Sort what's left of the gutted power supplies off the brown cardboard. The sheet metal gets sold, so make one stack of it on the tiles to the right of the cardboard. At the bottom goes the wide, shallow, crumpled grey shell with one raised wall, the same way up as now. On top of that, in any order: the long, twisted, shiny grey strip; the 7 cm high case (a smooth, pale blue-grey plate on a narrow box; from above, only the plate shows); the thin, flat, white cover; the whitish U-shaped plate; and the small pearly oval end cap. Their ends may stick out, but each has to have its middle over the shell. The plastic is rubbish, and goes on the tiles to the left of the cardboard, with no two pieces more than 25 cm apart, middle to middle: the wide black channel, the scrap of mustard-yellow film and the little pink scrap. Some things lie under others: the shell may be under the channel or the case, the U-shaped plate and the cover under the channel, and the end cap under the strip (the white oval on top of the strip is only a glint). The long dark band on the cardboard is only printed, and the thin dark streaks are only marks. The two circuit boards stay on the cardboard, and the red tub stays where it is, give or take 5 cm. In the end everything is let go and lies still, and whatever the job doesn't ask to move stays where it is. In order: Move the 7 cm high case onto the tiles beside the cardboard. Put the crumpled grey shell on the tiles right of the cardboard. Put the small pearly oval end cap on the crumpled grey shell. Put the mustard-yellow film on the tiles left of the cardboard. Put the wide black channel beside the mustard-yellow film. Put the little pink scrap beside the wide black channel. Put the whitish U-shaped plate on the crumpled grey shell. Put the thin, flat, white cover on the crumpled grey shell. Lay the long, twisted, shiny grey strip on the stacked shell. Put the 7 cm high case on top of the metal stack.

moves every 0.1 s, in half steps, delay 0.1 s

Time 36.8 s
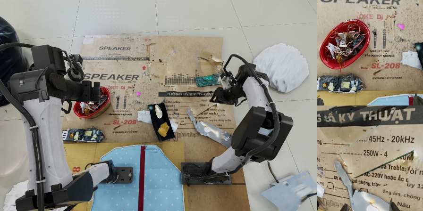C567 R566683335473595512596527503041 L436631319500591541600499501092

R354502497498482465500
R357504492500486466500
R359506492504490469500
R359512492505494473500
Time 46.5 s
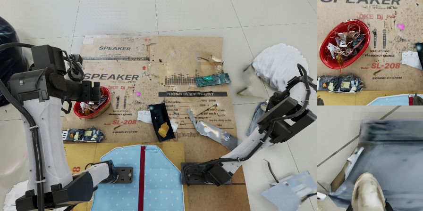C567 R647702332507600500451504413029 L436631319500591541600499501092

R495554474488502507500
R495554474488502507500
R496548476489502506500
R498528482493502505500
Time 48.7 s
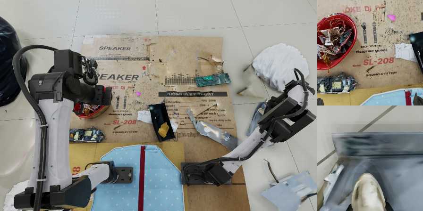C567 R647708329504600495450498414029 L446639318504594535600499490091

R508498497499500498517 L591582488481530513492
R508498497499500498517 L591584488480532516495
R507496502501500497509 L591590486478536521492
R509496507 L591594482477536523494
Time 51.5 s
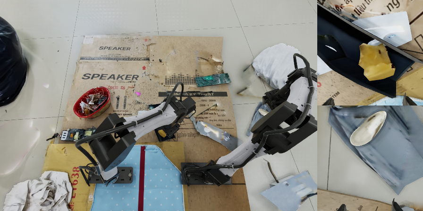C567 R630679325511599499530496405045 L506690304484599507567516427069

R492482503
hold
R498504501
R497504499
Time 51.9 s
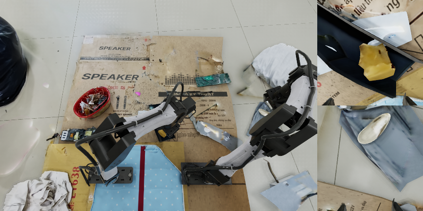C567 R629675326513599503531499405045 L506690304484599507567516427069

R499504498
R499504498
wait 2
L503514490501490502500
L505528483502482506500
L502544482503480508500
L493554486503480508500
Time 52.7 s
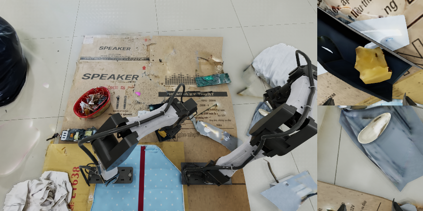C567 R629675326513599503531499405045 L509693303484598508570517431069

L482552492500486506500
L475550490498490507500
L476542492498496507500
L476538494498496507500
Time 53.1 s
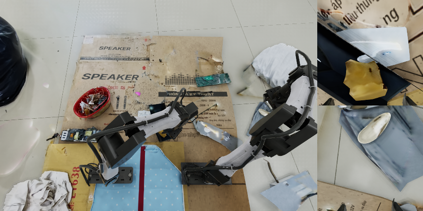C567 R629675326513599503531499405045 L510699304484598509574518435069

L474534492498498507500
L474534492496498508500
L474532492498498505500
L477534496
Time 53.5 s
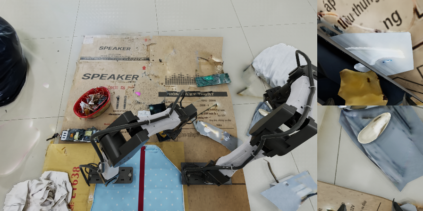C567 R629675326513599503531499405045 L510703304485598510574518435069

L476526492498498505500
L475518490496500508500
L475514490496500508500
L476512492496498508500
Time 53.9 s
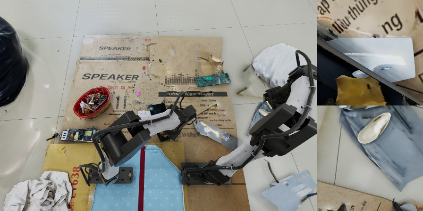C567 R629675326513599503531499405045 L510705304486598510574518435069

L476512492496498508500
L476512492496500508500
L478510493496500506500
L485506495
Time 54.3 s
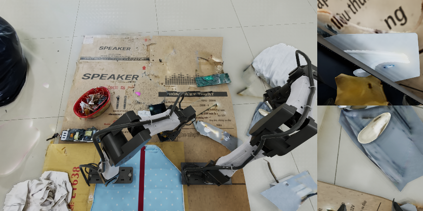C567 R629675326513599503531499405045 L509706303484598510574518435069

L491502499
L493502498
L495502498
L495502498
L495502498
L496502499
L496502499
L497502499
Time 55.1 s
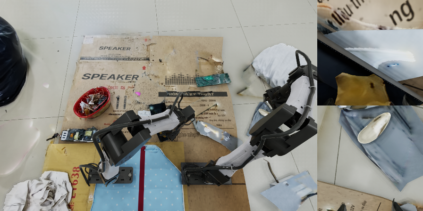C567 R629675326513599503531499405045 L508706303484598509574518435069

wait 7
L497502499501500502495
L497502499501500502495
L496502499501500502490
L496500501503500501490
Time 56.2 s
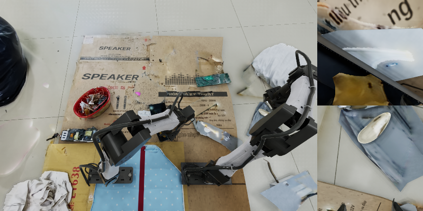C567 R629675326513599503531499405045 L508706303484598508574517435063

L496500501503500501490
L496500501503500503490
L499490504503500501495
L503478509504500501495
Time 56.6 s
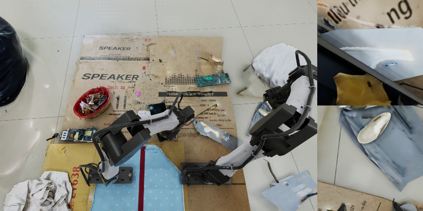C567 R629675326513599503531499405045 L508706303484598508574517435059

L506456511506500498495
L512434515508500493505
L521408524507500483500
L530384530505500473500
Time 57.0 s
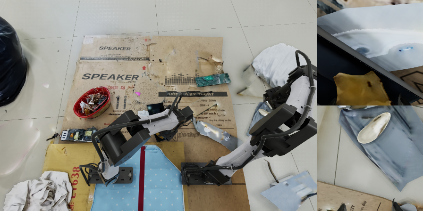C567 R629675326513599503531499405045 L503704301478597506573521435059

L527386527501500472500
L519400512495500474500
L525432506496502478500
L534450507500502477500
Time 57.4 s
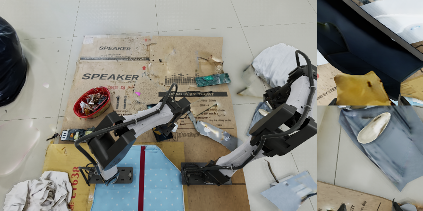C567 R629675326513599503531499405045 L500692303480598503574518435059

L541460508503502478500
L539460509503500480500
L538460512506500481500
L538460512506500481500
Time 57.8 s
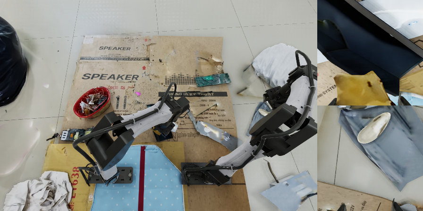C567 R629675326513599503531499405045 L500691303481598502574515434059

L531466508505500483500
L520478503502500489500
L511492500
L504500499
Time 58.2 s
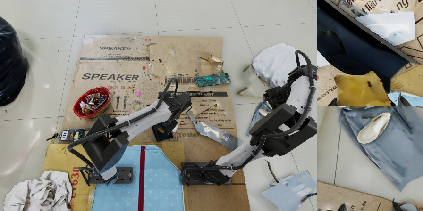C567 R629675326513599503531499405045 L504687305489599504575511435059

hold
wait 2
L480488509502496499500
L462476518505492496500
L420468533503486497500
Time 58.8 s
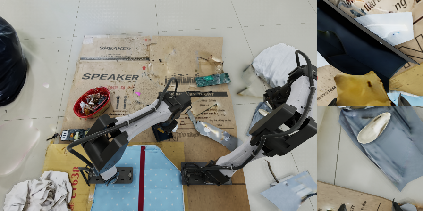C567 R629675326513599503531499405045 L504686305490599504576510436059

L386472539500480500500
L352480539495474504500
L342484538493472505500
L335484532492466503500
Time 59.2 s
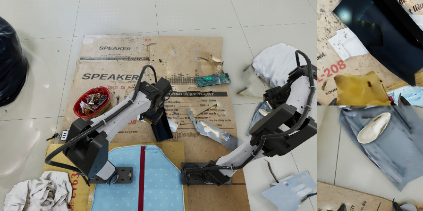C567 R629675326513599503531499405045 L486678314493600505586509449059

L337486527492462501500
L337490521492456501500
L339492520493454498500
L341492519497450497500
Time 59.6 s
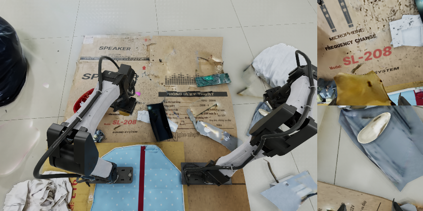C567 R629675326513599503531499405045 L457675320492600500596508474059

L343492519499448496500
L342504510494446496500
L342516504491444493500
L343528495493442492500
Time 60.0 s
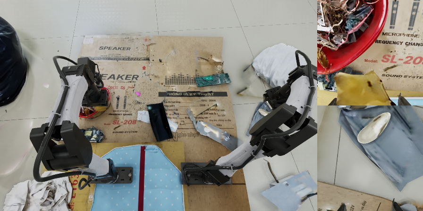C567 R629675326513599503531499405045 L429671324493600499599507509059

L345532488495442491500
L348536479495442491500
L348542474495442491500
L350550467497444491500
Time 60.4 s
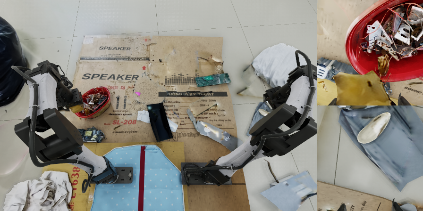C567 R629675326513599503531499405045 L401674321497600497591504542059

L352554462497444492500
L354560455499446492500
L354564455499448492500
L355572452500458494500
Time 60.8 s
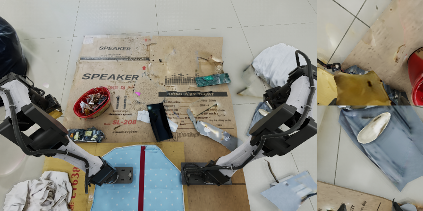C567 R629675326513599503531499405045 L374680315500600497574502567059

L356578450500464494500
L368584448500476494500
L375590448500486494500
L416592456497494491500
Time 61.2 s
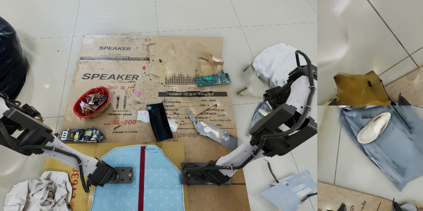C567 R629675326513599503531499405045 L348689307500600499558501581059

L453594464495500487500
L492590477495502485500
L509590488495504487500
L508580497497502492500
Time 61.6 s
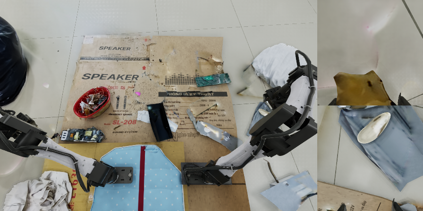C567 R629675326513599503531499405045 L339699301502600498556500583059

L506580498498502494500
L511570496497502491500
L518560491496502489500
L522552490495500487500
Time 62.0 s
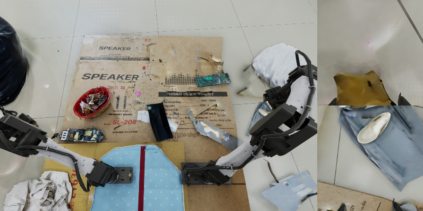C567 R629675326513599503531499405045 L337704303499600500557501582059

L520550491496500489500
L520546491496500489500
L520546491494500489500
L516538492494500489500
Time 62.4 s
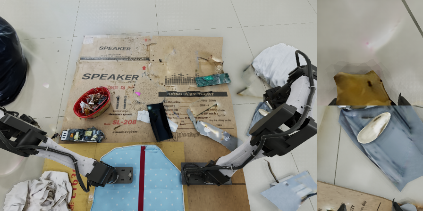C567 R629675326513599503531499405045 L338706302501600499557500582059

L511526494497500492500
L506512498
L504504499
L504504499
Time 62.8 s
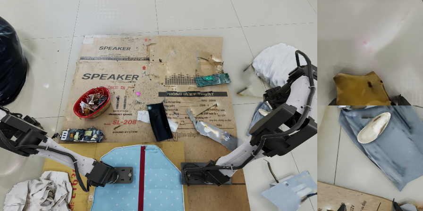C567 R629675326513599503531499405045 L339710302504600498557500582059

L504504499
L504504499
L504504499
L504504499
L502504499
L502504499
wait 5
L500502500500500500514
L500502500498500501513
L502502499498500501508
hold
